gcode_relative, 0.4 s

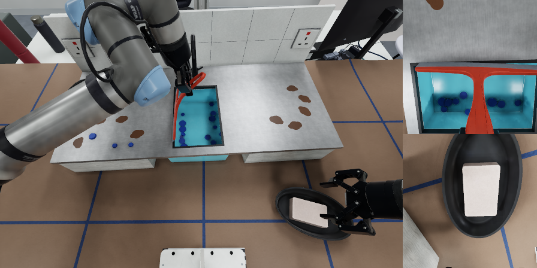R 236 -323 175, 15 45 -88, -95 30 0, 80. L 562 33 263, -2 -20 -98, 100 -2 -2, 35. Camera 154 -2 700, 49 0 -87, -2 -100 -1

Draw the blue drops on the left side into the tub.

T1 G91 G1 X0.5 Y0.0 Z-0.3 A0.0 B0.0 C0.0 S80.6
T2 G91 G1 X-0.7 Y0.4 Z13.6 A0.0 B0.0 C0.0 S0.0
